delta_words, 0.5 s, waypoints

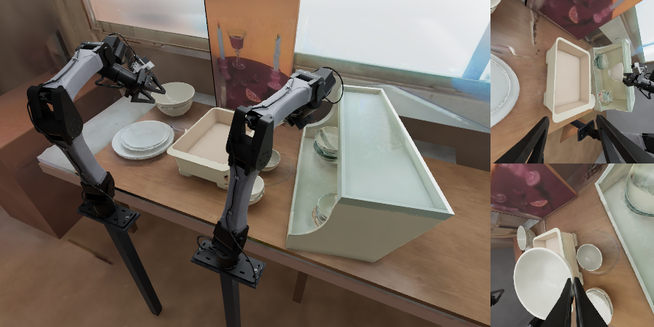R 132 597 863, -25 76 60, 65 59 -47, 6. L -314 549 947, 73 66 18, 68 -66 -31, 70. Camera 850, -1 68 73, 100 1 0

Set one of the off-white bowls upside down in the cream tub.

R left 74 up 37 away 11 tipaway 10 ccw 2 tipleft 22 close 6 L right 49 up 1 away 6 tipnear 9 cw 1 tipright 20
